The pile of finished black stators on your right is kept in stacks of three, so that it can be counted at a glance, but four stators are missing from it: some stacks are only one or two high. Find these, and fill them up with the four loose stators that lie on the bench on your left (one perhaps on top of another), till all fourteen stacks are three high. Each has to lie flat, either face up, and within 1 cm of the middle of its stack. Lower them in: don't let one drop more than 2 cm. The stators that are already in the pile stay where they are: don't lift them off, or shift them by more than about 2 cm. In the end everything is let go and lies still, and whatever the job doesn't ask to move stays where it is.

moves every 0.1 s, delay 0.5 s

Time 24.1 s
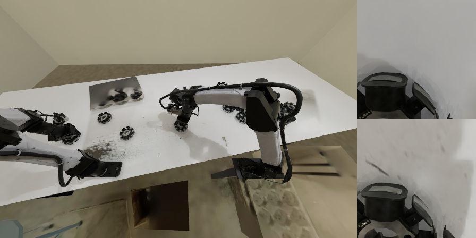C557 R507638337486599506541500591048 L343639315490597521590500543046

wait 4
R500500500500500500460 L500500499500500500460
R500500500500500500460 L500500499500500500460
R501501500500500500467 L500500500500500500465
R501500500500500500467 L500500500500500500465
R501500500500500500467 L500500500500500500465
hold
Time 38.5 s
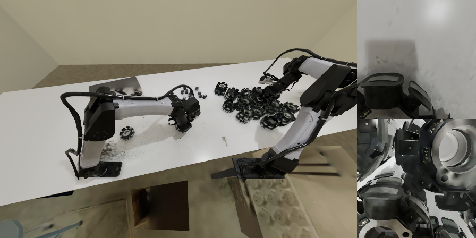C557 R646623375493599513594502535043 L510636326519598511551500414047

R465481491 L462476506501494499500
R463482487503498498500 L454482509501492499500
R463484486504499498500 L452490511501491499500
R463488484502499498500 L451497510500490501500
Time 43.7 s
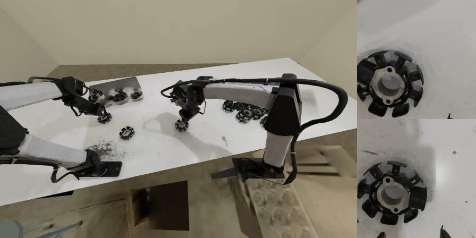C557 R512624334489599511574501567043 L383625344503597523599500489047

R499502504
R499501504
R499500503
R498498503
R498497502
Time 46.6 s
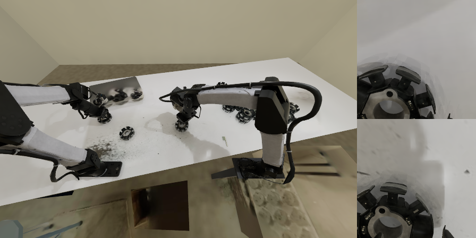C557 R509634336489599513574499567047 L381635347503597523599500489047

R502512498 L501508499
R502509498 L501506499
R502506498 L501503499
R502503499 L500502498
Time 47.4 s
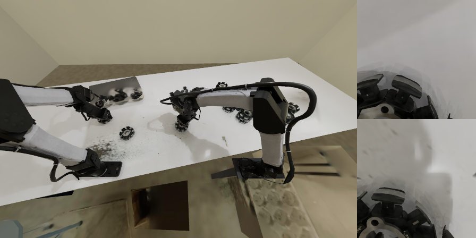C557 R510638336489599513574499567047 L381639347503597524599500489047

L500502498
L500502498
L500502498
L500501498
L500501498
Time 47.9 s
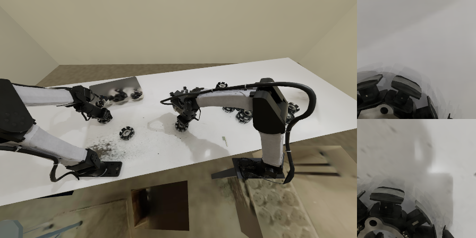C557 R510638335490599513574499567047 L381639347503597524599500489047

L500501498
L500501498
L500501498
L500501498
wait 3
R500500501500500500460 L500500500499500500460
R500500500500500500460 L500500500499500500460
R502501500500499499468 L500500501500500500466
R502500500500499499467 L499499502501500501466
R501500500500499499467 L499500502500500500466
L500500501
hold
R495488504 L498487509
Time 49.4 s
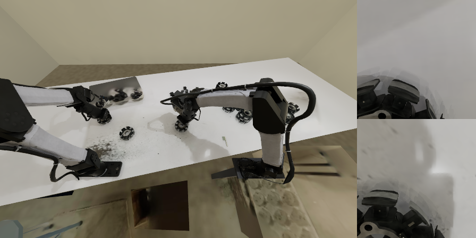C557 R510638335489599513575500567034 L381639347503597523599499488035

R490475509 L496474516
R496460510 L503460516
R504448510504501505490 L510449518507501502490
R511440509505503506490 L516447519510503503490
R513430510507506509490 L521447520513504504490
R510429513509507511490 L519453520513504503490
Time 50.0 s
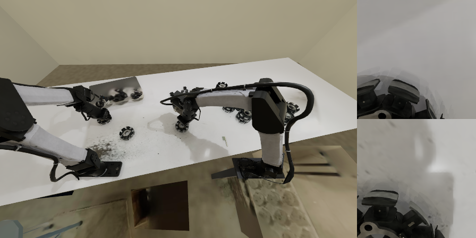C557 R511638335492599510574499567034 L382639345504598519599498489035

R514432511508509510490 L524459516512504503490
R520439508507512508490 L529463513511505502490
R516450509507511507490 L524466514511504502490
R520453508507512508490 L527470513511504501490
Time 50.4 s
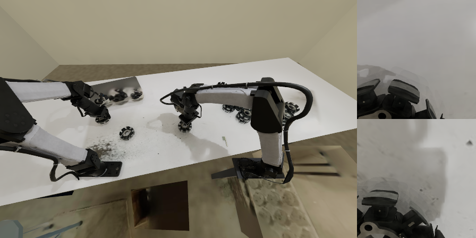C557 R515633333499600505574497567034 L385632343506599512599496487035

R528456505506513506490 L532473511511505501490
R537459502506515506490 L540474508511507500490
R540462502506516506490 L542477505510507500490
R541468502506517505490 L542481502509507499490
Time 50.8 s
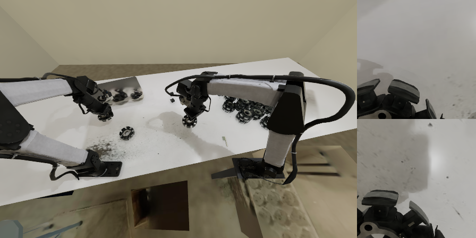C557 R522620333497600507578498562034 L394626343506599513598497481035

R542473502506517505490 L542484500508507499490
R544478500506518504490 L542484500508508499490
R544480500506518504490 L543483501508508499490
R542480501507518505490 L543483501508508498490
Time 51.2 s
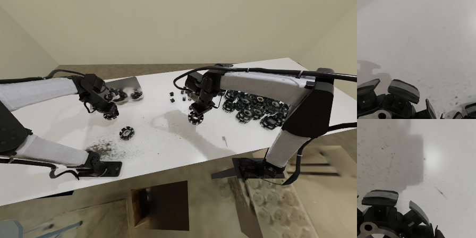C557 R531613333497600509585498553034 L404623343506599515596498473035

R541481502507518505490 L543483502508508498490
R541482502508519504490 L544483503508508498490
R542483502508519504490 L545483504508509497490
R542484502508519503490 L547483507508509497490
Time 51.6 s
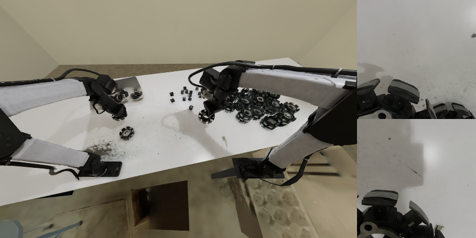C557 R546610332499600509592497539034 L418623341508599514593498463035

R542485503507519503490 L548482508509509496490
R542486502507519503490 L550481509509509496490
R543487501507518502490 L550481508508509496490
R543487499507518502490 L550481507508509495490
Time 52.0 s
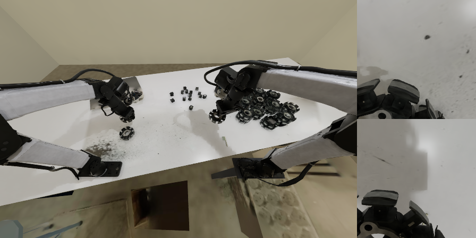C557 R560609330500600509597497523034 L431624337509599513588498452035

R543487499507517502490 L550481506508509495490
R544488498506517501490 L551481505507509495490
R543488497506516501490 L553481505507509495490
R543489497506515500490 L552481504507509495490
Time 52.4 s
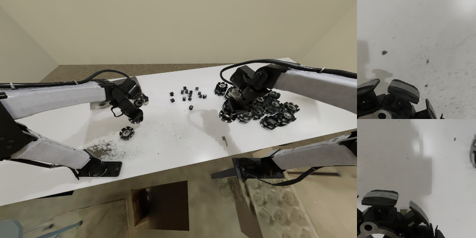C557 R574608330502599510600497504034 L444624334510599512582499442035

R543489497506514500490 L551482502507509495490
R543490497505513500490 L551482501506508494490
R542490496505512500490 L552481501506508494490
R541490496505510500490 L553482500505508494490
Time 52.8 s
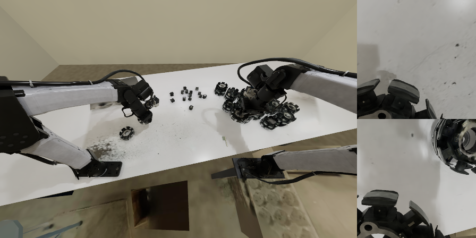C557 R589608329504599511599498484034 L457624333511599511574499433035

R541490496505510500490 L553483500505508494490
R540491496506509500490 L553486499505507494490
R540491497506509500490 L553488498505506494490
R540494499506508500490 L552490498505506494490
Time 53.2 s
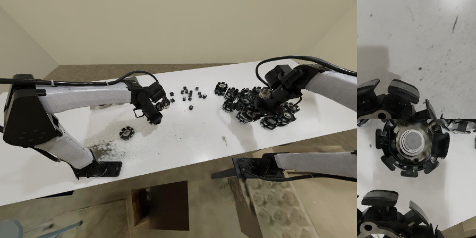C557 R603608328506599511594497466034 L471625331512599510567499426035

R540496501506507500490 L552491498505505494490
R538500502505505500490 L547491499505504494490
R533500503505504500490 L541489499505502494490
R526498505506502499490 L534486500505501494490
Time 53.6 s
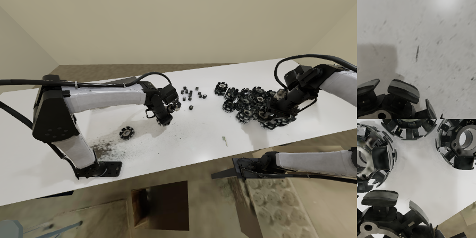C557 R618608325509599509588496452034 L485626329513599509560499420035

R521497506506501499490 L529484502505500493490
R518497506506500499490 L526483502505500493490
R516497505505500499490 L524483503505500493490
R513496505505500499490 L524482503505500493490
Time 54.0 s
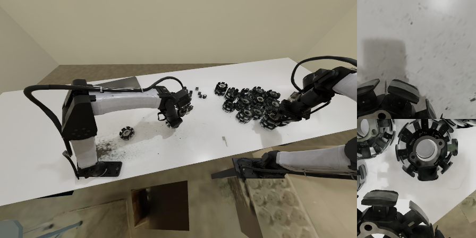C557 R632610323509599508582497443034 L497631327514599508555499417035

R511495505506500499490 L523481503505500493490
R510495506506500499490 L521480503505500493490
R510496505505500499490 L519479503505501493490
R509497505505500500490 L517479503505501494490
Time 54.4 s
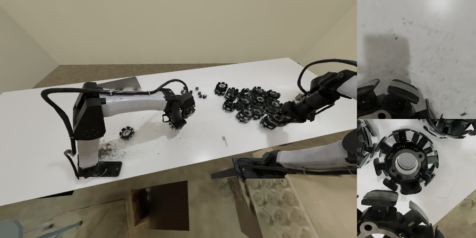C557 R638612322509599508580497441034 L501633326513599508555499417035

R509497505505500499490 L517479503505501494490
R507495505505500499490 L517480503505501494490
R504494505505500499490 L514483502504501494490
R503494505505500499490 L508488502502500496490
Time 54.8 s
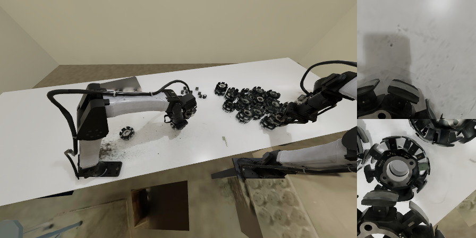C557 R641614322510599508580497441034 L503633326513599508556499417034

R503493505505500499490 L504490502502500497490
R502493505505501499490 L503491502
R502493505505501499490 L502493501
R502493504504501500490 L502493501
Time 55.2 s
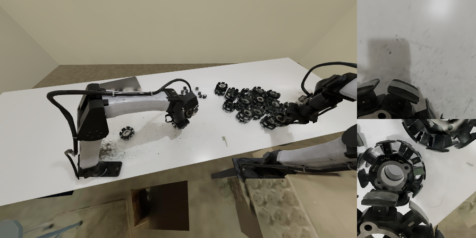C557 R643615322509599508580497441034 L505631326516598511555500416034

R501494503503501500490 L501493501
R501494502503500499490 L501493500
R501494502 L501493500
R501494502 L501495500
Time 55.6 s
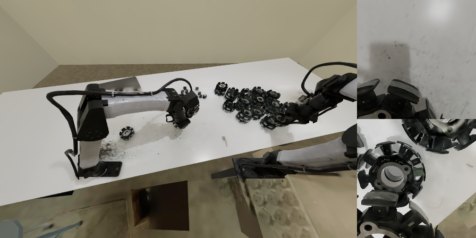C557 R644615323510599509581498441034 L507630327517598512555500416034

R501496501 L500498500
R501498501
R501498501
R501498501
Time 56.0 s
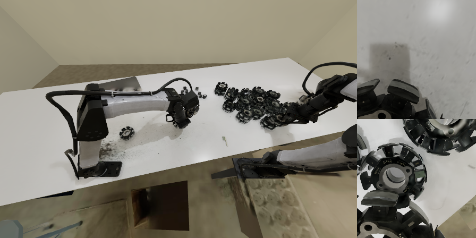C557 R644614323509599511580499440034 L507630327518598512555500416034

R501498501
R501498501
R501499501
R501499501
R501499501
R501499501
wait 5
R506503509 L503509499
R512506519 L507517498
R513514520 L507526497
R508524513497500502490 L504536495498499503490
R501521504496500503490 L498541495497499505490
R498515500496500503490 L494542496496499507490
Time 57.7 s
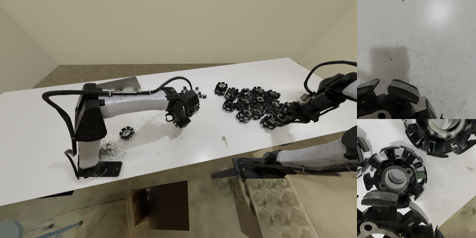C557 R644613324510599513580500440034 L507628327519597513555500416034

R496512497496500503490 L492536496496499507490
R496512497496500502490 L494528497497499506490
R496512498496500502490 L495524497497499505490
R496512497496501503490 L495523498497499505490
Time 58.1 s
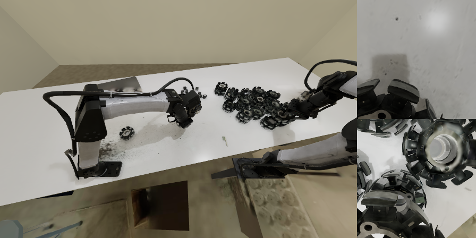C557 R649615330512598516580500440034 L512629327525596515554499416034

R497516497497501502490 L495523497497499505490
R497518497 L495523498497499505490
R496516496 L495519498498499504490
R495517495497501502490 L497511498
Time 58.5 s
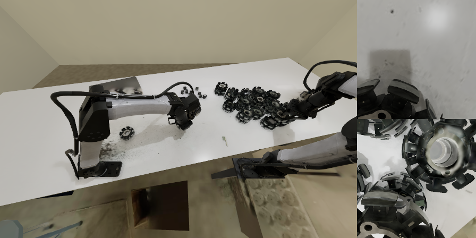C557 R649615330512598515580500440034 L511633327523596514554500416034

R496516496497501502490 L499503499
R496516496498501502490
R495515495
R495514495
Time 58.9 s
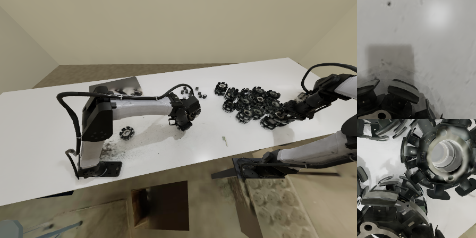C557 R649618331512598515580500440034 L510637327520597513555500416034

R495514495
R495514495
R495512495497500502490
R495509495497500502490
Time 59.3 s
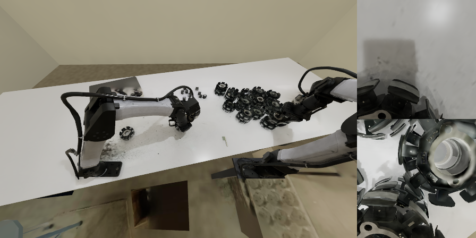C557 R649622331511598514580500440034 L510639326519597512555500417034

R496507496
R496506496
R496506496
R496506496
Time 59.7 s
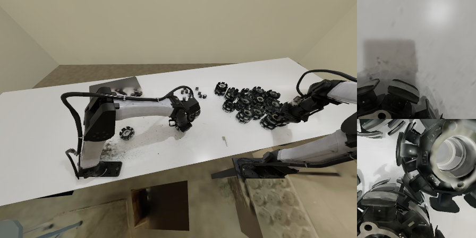C557 R649624331511598514580500440034 L510639326519597512555500417035

R496505496
R497504497
R498502499
hold
hold
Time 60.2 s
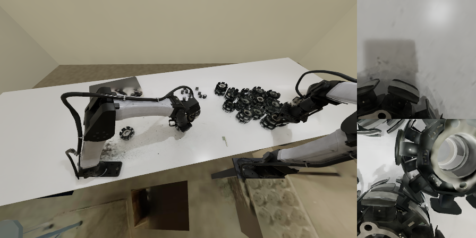C557 R649625330511599514580500440034 L510639326519597513555500417035

R500500500500501500514 L500500500500500500514
R500500500500501500509 L500500500500500500513
R500500500500501500507 L500500500500500500511
hold
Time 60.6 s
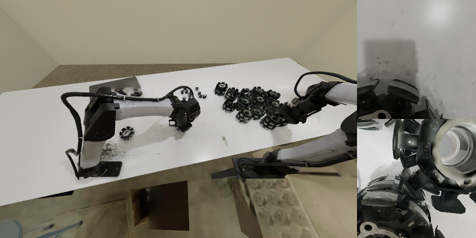C557 R648626329510599512580500441034 L510639326519597513555500417035

hold
hold
hold
R504487506 L506488503
R508475511 L512476506
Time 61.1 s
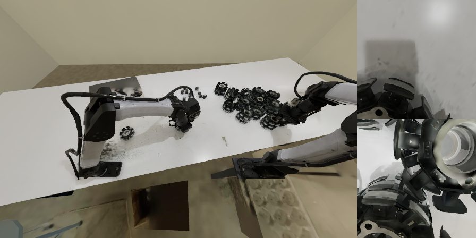C557 R648626330510599512580500440043 L510639326519597513555500417046

R510459513 L514460507
R509450511503500498500 L511452506
R496454508503498498500 L497456501
R486460508503496498500 L488461499500499498500
R473471507503493497500 L473470494500498498500
R467478506505492497500 L467469491501497496500
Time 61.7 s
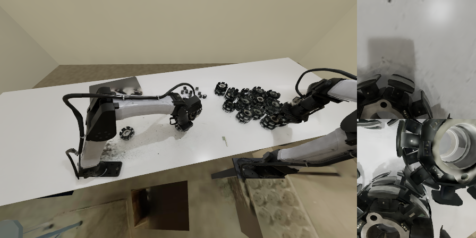C557 R648622330508599510580500440043 L511634327517598512555501417046

R463485504504491497500 L460475492501495496500
R461494499501491499500 L458483493501494497500
R460500497500490499500 L455490494501493498500
R460502497500489499500 L455491494501493498500
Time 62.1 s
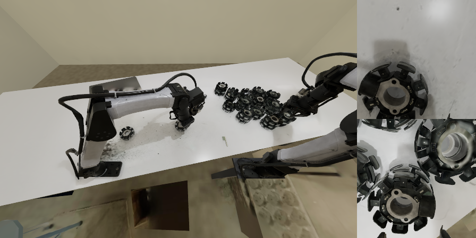C557 R645611332507599509582500443043 L509624326515598511555501417046

R461500497500488499500 L455490495501492498500
R462499499501487498500 L455490496501492498500
R463500499501487498500 L455492495501492498500
R463500499501486498500 L456493494501492498500
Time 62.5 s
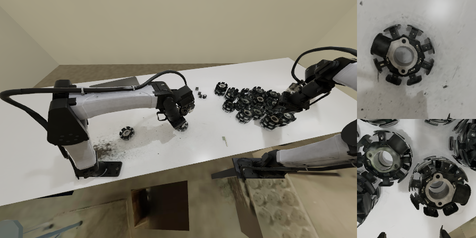C557 R632607335507599514589501454043 L498619322517598512557500418046

R464500500502486498500 L456494494501492499500
R464500501502485498500 L456494494501492499500
R464500500502485499500 L456495494502492499500
R464501501502485499500 L456495494502492498500
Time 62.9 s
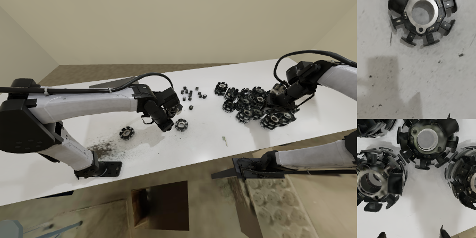C557 R617608335504599514595501469043 L483619318516598513562500422046

R463501501502484499500 L456496494501492498500
R462501501501484499500 L456497493501492499500
R463502501501483498500 L456498492501493499500
R463504502500483499500 L454499490500493500500
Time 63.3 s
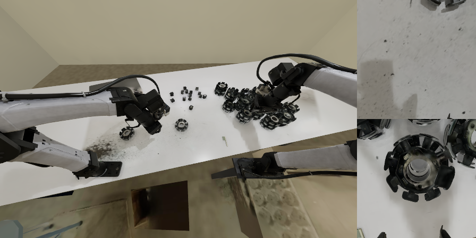C557 R603609335501599514599501488043 L469618315515598514567500426046

R463503504501483499500 L454500491500494500500
R462501506501482499500 L456502491500496500500
R460498509503482499500 L457506493500498500500
R459497510503481500500 L458510494500499500500
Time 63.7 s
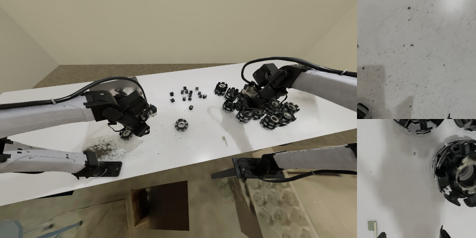C557 R589610335498599516600501508043 L455617312516597517573500432046

R459498509503481500500 L464515498
R459498509503481500500 L471519501
R458498509503481500500 L481518503498504500500
R457498509502481501500 L488515503499505499500
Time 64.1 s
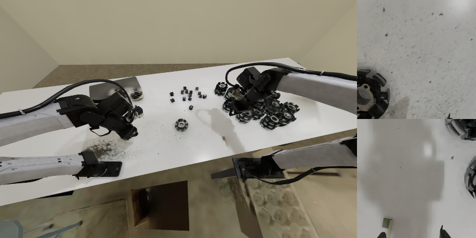C557 R575613334496599513596501527043 L440617310514597519579501438046

R457498508502481501500 L495509501499505498500
R457498508502481501500 L498506498498504499500
R456498508503482501500 L500504497498503499500
R455499507502482501500 L500503497
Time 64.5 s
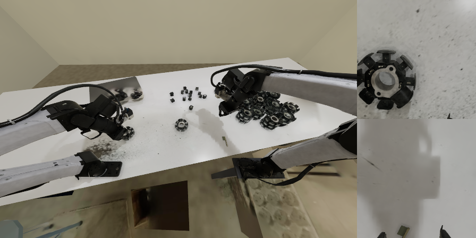C557 R562614335493599512589500546043 L428621310512597520581502442046

R455499507502483501500 L500503497
R456499506501484501500 L500503497
R457501504501485501500 L500502498
R457503503500486501500
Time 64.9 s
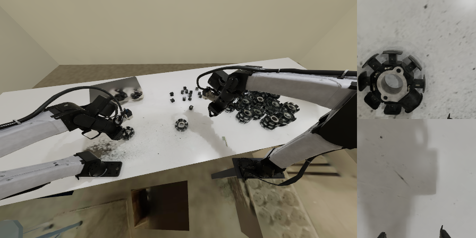C557 R548615336492599511579500561043 L426624312513597520580502440046

R460506501500487501500
R465508500500489501500
R473507499500491501500
R477506500500494501500
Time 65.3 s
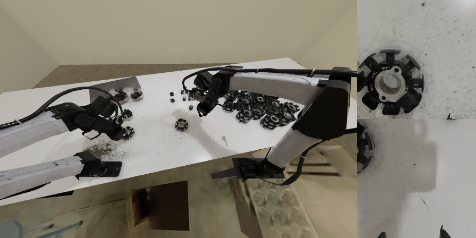C557 R533616338490599511568499573043 L426624311513597518579501439046

R481506501500496502500
R483506500500497502500
R485505500
R487503501
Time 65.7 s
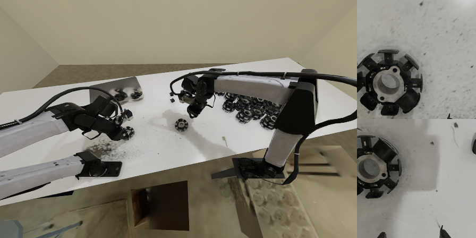C557 R521619337489599510559499581043 L426624311514597518579500438046

R488503502
R488503502
R488504501
R489504501
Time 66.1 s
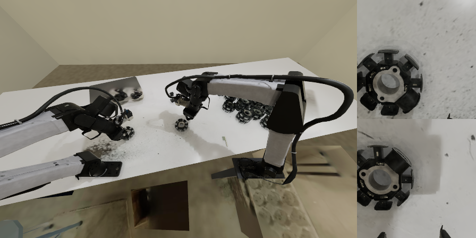C557 R517622336489599509556499583043 L426624311514597518579500438046

R491502502
R493500503
R494499503
R494499503
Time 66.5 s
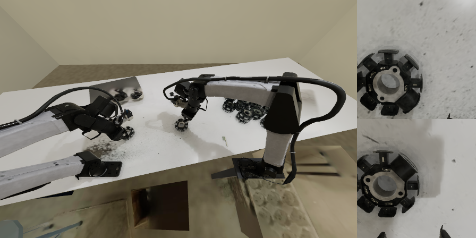C557 R514624336489599509555499584043 L426624311514597518579500438046

R494499503
R494499503
R496499502
R497499501
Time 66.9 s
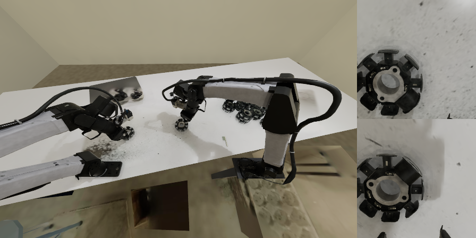C557 R513625335489599509555499583043 L426624311514597518579500438046

R498499501
hold
hold
hold
hold
